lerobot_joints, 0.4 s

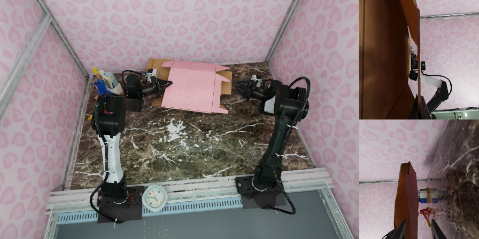R joints -19 131 62 68 -71 90, 492 -306 97, 62 79 -1, -3 2 -100, 33. L joints -11 129 74 56 65 -89, 481 51 162, 24 -97 2, -5 1 100, 2. Camera -164 39 869, 52 -2 -85, -8 -100 -3
{"right_j1.pos": -19.3, "right_j2.pos": 131.5, "right_j3.pos": 62.4, "right_j4.pos": 67.9, "right_j5.pos": -71.4, "right_j6.pos": 90.2, "right_grip.pos": 37, "left_j1.pos": -10.8, "left_j2.pos": 128.5, "left_j3.pos": 74.2, "left_j4.pos": 56.4, "left_j5.pos": 65.3, "left_j6.pos": -89.0, "left_grip.pos": 3}

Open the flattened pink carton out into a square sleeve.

{"right_j1.pos": -18.5, "right_j2.pos": 133.3, "right_j3.pos": 62.6, "right_j4.pos": 70.9, "right_j5.pos": -69.2, "right_j6.pos": 89.4, "right_grip.pos": 37, "left_j1.pos": -10.6, "left_j2.pos": 130.6, "left_j3.pos": 74.1, "left_j4.pos": 56.7, "left_j5.pos": 64.9, "left_j6.pos": -90.1, "left_grip.pos": 0}
